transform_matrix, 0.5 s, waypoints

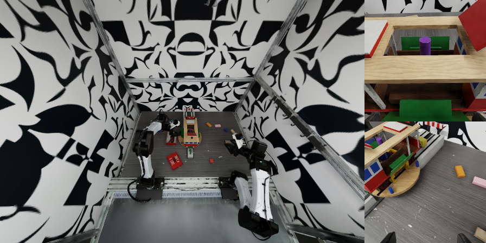R 214 -260 241, 75 47 -46, 53 -85 0, 54. L 379 85 155, -3 -94 -35, -100 3 -1, 83. Camera -116 79 904, 62 -1 -78, -1 -100 1
right matrix: 0.391 0.533 0.750 0.214 0.246 -0.846 0.473 -0.260 0.887 0.000 -0.462 0.241; gripper: 0.054
left matrix: -0.022 -0.999 -0.025 0.379 -0.346 0.031 -0.938 0.085 0.938 -0.012 -0.347 0.155; gripper: 0.083

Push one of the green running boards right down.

right matrix: 0.391 0.533 0.750 0.214 0.245 -0.846 0.474 -0.260 0.887 -0.002 -0.461 0.241; gripper: 0.055
left matrix: -0.047 -0.999 -0.014 0.383 -0.349 0.030 -0.937 0.090 0.936 -0.039 -0.350 0.132
